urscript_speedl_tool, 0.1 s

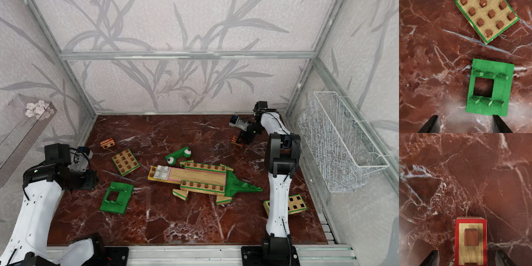R 203 826 661, -45 86 22, 43 -1 90, 53. L -414 702 357, -2 91 42, 100 2 1, 49. Camera 876, 0 77 64, 100 1 0

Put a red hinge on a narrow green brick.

speedl(in_tool([-0.003, 0.005, 0.025, -0.03, 0.01, -0.01]), a=5) # right
rq_move(114) # right
speedl(in_tool([-0.003, 0.001, 0.002, 0.00, 0.00, 0.00]), a=5) # left
rq_move(120) # left
